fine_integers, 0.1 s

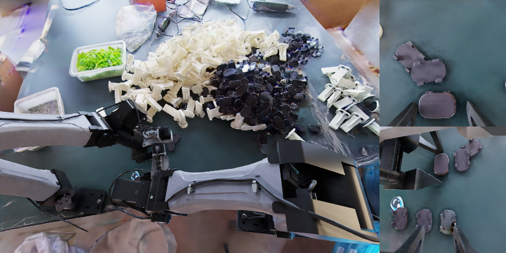R 85 30 57, 49 22 -84, 24 -96 -11, 41. L 186 70 16, 9 -50 -86, -98 -20 2, 63. Camera -50 -91 632, 48 8 -87, 9 -99 -4
8478,3044,5726,-28419,-3068,-7975,4096,18562,7012,1623,21250,-17165,5676,6316

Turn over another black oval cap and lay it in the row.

8467,3197,6669,-28209,-2953,-7925,4128,19275,6682,1820,21323,-17345,5842,6342
